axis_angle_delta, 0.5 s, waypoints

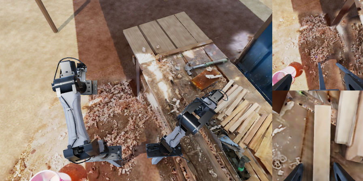R 249 -479 15, 33 -29 -90, -65 -76 1, 55. L 274 218 303, 46 -2 -89, -2 -100 1, 92. Camera -142 -24 984, 49 -1 -87, -6 -100 -2

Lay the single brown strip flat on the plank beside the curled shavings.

right position: 0.0 -0.3 -0.1; rotation: -0.72 -0.68 -0.13 0.6; gripper: 5.2
left position: 0.0 0.0 0.0
